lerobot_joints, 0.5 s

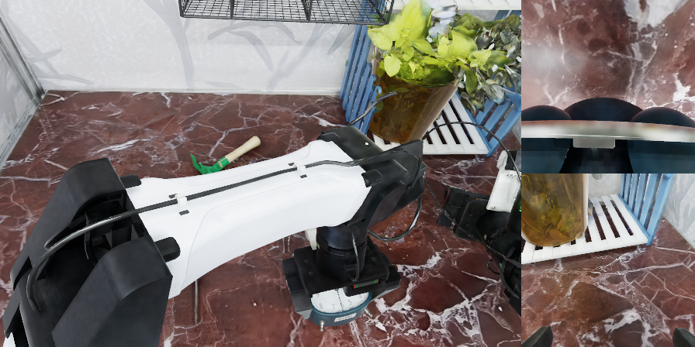R joints 1 89 22 42 14 4, 383 -336 83, 89 -22 -40, -23 -97 2, 92. L joints -56 129 112 -74 13 -68, 211 -77 72, -20 -11 -97, 22 -97 6, 88. Camera 25 37 570, 64 -1 -77, 0 -100 2
{"right_j1.pos": 1.3, "right_j2.pos": 89.1, "right_j3.pos": 21.8, "right_j4.pos": 42.3, "right_j5.pos": 13.5, "right_j6.pos": 4.5, "right_grip.pos": 100, "left_j1.pos": -55.8, "left_j2.pos": 128.9, "left_j3.pos": 111.6, "left_j4.pos": -74.0, "left_j5.pos": 13.4, "left_j6.pos": -68.3, "left_grip.pos": 95}

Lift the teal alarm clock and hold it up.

{"right_j1.pos": 0.7, "right_j2.pos": 82.5, "right_j3.pos": 23.2, "right_j4.pos": 30.7, "right_j5.pos": 6.3, "right_j6.pos": 6.9, "right_grip.pos": 100, "left_j1.pos": -56.4, "left_j2.pos": 114.6, "left_j3.pos": 90.4, "left_j4.pos": -51.1, "left_j5.pos": 6.0, "left_j6.pos": -51.7, "left_grip.pos": 76}
